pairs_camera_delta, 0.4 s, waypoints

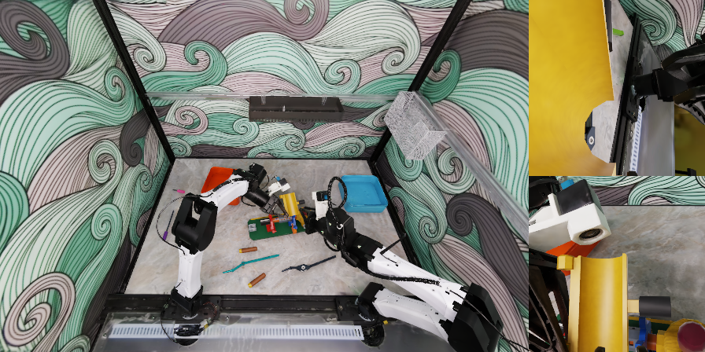R 146 125 787, -47 -37 80, 88 -14 45, 19. L 77 146 816, 83 56 6, 18 -16 -97, 15. Camera 887, 1 -65 -76

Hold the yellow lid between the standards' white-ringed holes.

R: position x=+7 y=+20 z=+2 rotation rx=-2.5 ry=+1.5 rz=-1.4 grip=+1 | L: grip=-15
